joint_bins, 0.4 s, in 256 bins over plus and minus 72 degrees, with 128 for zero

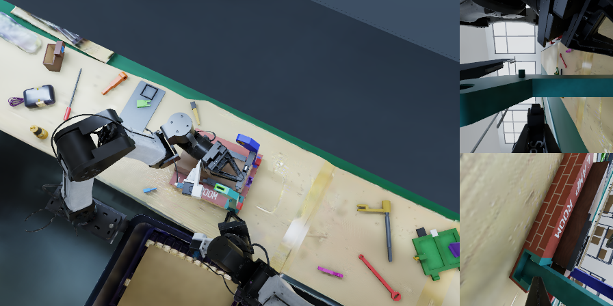R joints 79 107 50 10 31 -67, 168 24 46, 62 49 -61, 43 44 79, 0. L joints -32 114 41 75 69 88, 248 44 143, -19 -98 1, -1 0 -100, 16. Camera 64 -26 1053, 24 12 -96, 45 -89 0

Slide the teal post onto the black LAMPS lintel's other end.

126 130 130 128 128 129 0 128 128 128 128 128 128 0
